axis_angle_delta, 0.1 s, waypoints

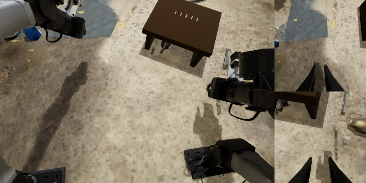R 219 -339 312, 46 -15 -88, -34 -94 -2, 44. L 518 125 319, 52 -23 -82, -41 -91 0, 23. Camera 58 -2 745, 38 -12 -92, -14 -99 7

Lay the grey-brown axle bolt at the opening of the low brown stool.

right position: -6.6 -2.7 -1.4; rotation: 0.06 0.53 0.85 8.0; gripper: 4.5
left position: 0.0 0.0 0.0; rotation: 0.79 -0.61 0.04 0.5; gripper: 2.4
